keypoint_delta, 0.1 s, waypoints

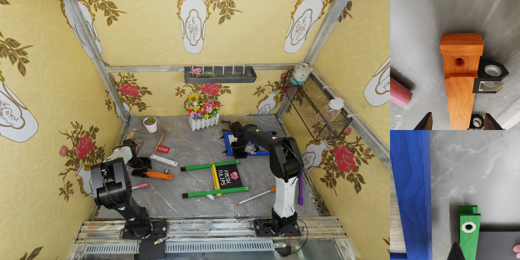R 234 843 505, -2 100 -1, 12 -1 -99, 0. L -274 841 409, 27 96 6, 17 -11 98, 52. Camera 889, -1 76 65, 100 1 0

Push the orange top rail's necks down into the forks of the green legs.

R499501500502500499502500499 L501519505498500505498500495
